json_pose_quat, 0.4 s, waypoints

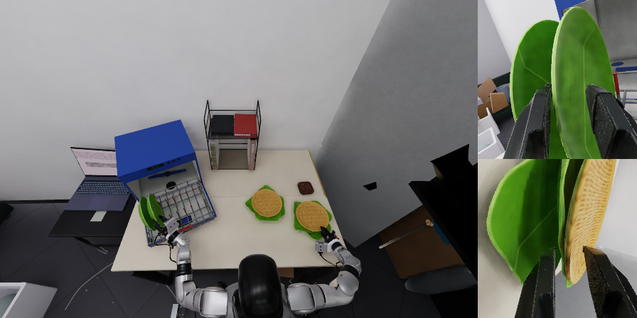R 294 -392 66, 86 16 -48, 46 17 87, 23. L 335 438 182, 63 76 16, 77 -58 -27, 27. Camera -46 71 1051, 65 -3 -76, -4 -100 1
{"right": {"position": [0.294, -0.392, 0.066], "rotation": [0.343, 0.522, 0.684, 0.376], "gripper": 0.023}, "left": {"position": [0.335, 0.438, 0.182], "rotation": [0.416, -0.620, -0.189, -0.638], "gripper": 0.027}}

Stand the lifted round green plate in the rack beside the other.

{"right": {"position": [0.286, -0.402, 0.061], "rotation": [0.342, 0.534, 0.686, 0.358], "gripper": 0.024}}
